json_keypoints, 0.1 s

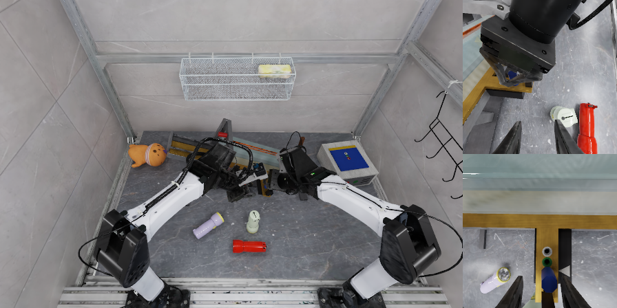R 359 -72 158, 48 40 -78, 5 -90 -43, 41. L 294 4 210, 15 -69 -71, -99 -16 -5, 37. Camera -114 72 896, 63 0 -77, -1 -100 0
{"right": {"points": [301.2, -120.7, 251.1, 357.2, -44.9, 170.8, 360.2, -99.7, 144.3]}, "left": {"points": [275.5, 86.7, 295.4, 265.7, -0.3, 208.5, 321.5, 9.1, 211.3]}}

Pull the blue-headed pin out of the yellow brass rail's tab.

{"right": {"points": [305.3, -117.9, 230.9, 360.8, -46.9, 146.7, 362.0, -98.9, 123.0]}, "left": {"points": [275.6, 86.6, 294.9, 265.9, -0.3, 208.1, 321.4, 9.0, 210.9]}}
